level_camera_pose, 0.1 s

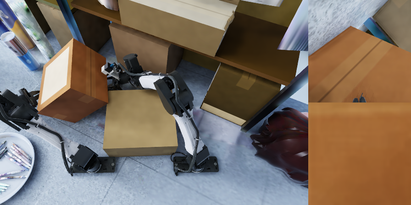R -242 770 534, -96 26 -12, -12 2 99, 65. L -535 792 505, 61 29 73, -42 -67 62, 0. Camera 890, 1 87 49, 100 -1 0
R440693384404526488488502599065 L366698376561529573458433562000

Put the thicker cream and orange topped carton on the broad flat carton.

R439689384404524488488499599065 L366697376561529574457434561000
